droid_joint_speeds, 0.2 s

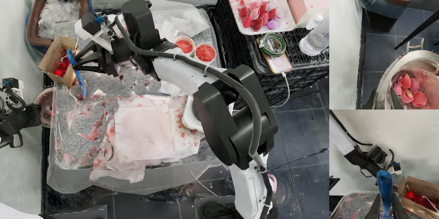R joints 27 131 90 16 -71 -12, 404 157 166, -17 98 -12, 97 14 -19, 15. L joints 27 117 44 14 20 17, 371 355 -52, 58 -9 -81, 3 -99 13, 18. Camera 118 1 682, 28 -8 -96, -10 -99 5

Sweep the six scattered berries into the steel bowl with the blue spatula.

[0.15, 0.14, 0.29, -0.15, 0.12, 0.03, 1.00, 0.00, 0.00, 0.00, 0.00, 0.00, 0.00, 0.99]
